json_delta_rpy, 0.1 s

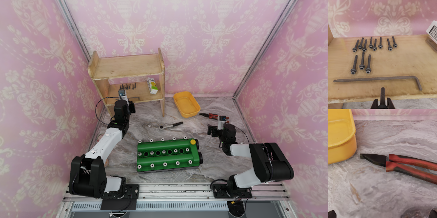R 380 -289 89, 90 3 -44, 2 -100 -2, 95. L 441 291 274, 96 12 -25, 13 -99 0, 10. Camera -122 66 885, 63 0 -77, 0 -100 0

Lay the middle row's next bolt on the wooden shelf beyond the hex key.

{"left": {"position": {"x": 20.0, "y": 3.9, "z": -7.8}, "rotation": {"roll": 0.0, "pitch": 1.2, "yaw": 0.1}, "grip": 0.00}}
